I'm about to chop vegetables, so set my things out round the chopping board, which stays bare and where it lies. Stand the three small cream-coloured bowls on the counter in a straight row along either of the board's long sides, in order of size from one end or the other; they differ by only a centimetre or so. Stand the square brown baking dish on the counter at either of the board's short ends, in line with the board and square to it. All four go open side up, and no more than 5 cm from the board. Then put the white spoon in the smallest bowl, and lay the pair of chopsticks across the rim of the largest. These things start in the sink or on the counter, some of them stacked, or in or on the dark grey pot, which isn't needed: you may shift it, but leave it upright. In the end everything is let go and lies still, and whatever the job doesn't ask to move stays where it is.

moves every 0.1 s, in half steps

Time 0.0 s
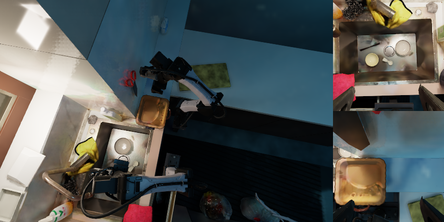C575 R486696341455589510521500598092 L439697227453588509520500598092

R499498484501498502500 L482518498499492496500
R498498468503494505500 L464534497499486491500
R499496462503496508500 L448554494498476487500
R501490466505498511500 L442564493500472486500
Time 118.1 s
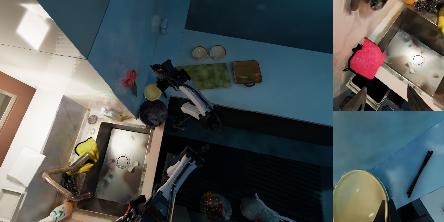C575 R488724350448584517568528568005 L462707185447581475456499590057

R515524565494526499497
R515520562494526499496
R518520563494526499496
R520516569496528501496
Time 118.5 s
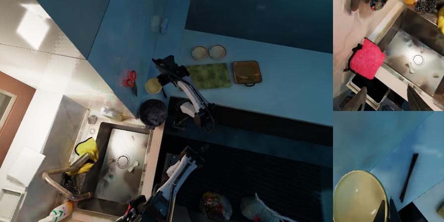C575 R491726361452584524577528557005 L462707185447581475456499590057

R521514570497528502496
R525512572497528502496
R528508577498528504496
R530504584501530504496
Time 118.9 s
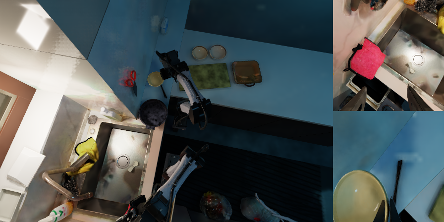C575 R495729373457585530586528543005 L462707185447581475456499590057

R520498561501522504496
R523492562502522506496
R528492570503524508496
R534494586504528507496
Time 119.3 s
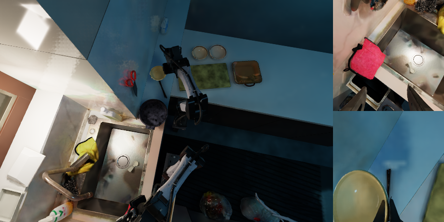C575 R500731383461585536590528532005 L462707185447581475456499590057

R525494565502522506496
R529494565502522506496
R538494571504524507496
R547496584504528507496
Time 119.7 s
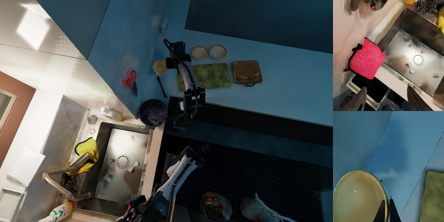C575 R504732392464584541593529523005 L462707185447581475456499590057

R537496565502522506497
R540498562503522505496
R545498566504524507496
R554500577504526507496
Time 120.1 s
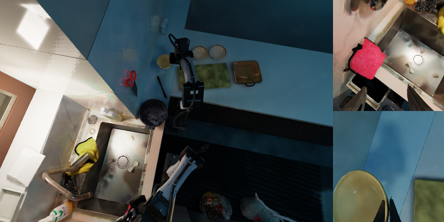C575 R512733403469583547595530510005 L462707185447581475456499590057

R543500560503522505496
R548502560503522505496
R553502563506522506496
R565506574506526506496
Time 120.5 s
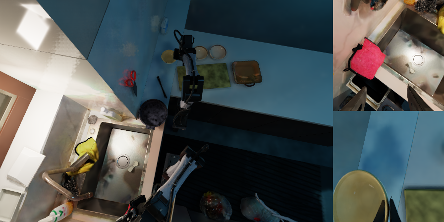C575 R519735412474582551595531499005 L462707185447581475456499590057

R551506555503520505496
R552508552503520505496
R556510558505520504496
R568514568506524506496
